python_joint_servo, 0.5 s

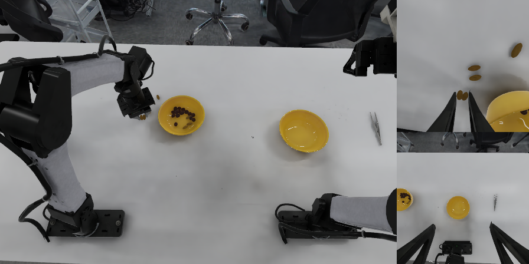R joints -14 78 99 -85 -7 -12, 276 -356 322, 47 1 -88, 0 -100 -1, 92. L joints -19 111 74 -51 1 -45, 334 195 34, 3 -2 -100, 45 -89 3, 19. Camera -81 2 715, 46 1 -89, 1 -100 -1
right.servo_j([-0.245, 1.356, 1.735, -1.478, -0.121, -0.205])
right.gripper.move(0.092)
left.servo_j([-0.324, 1.945, 1.287, -0.889, 0.023, -0.784])
left.gripper.move(0.019)

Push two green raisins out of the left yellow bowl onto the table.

left.servo_j([-0.312, 1.981, 1.257, -0.878, 0.015, -0.777])
left.gripper.move(0.017)
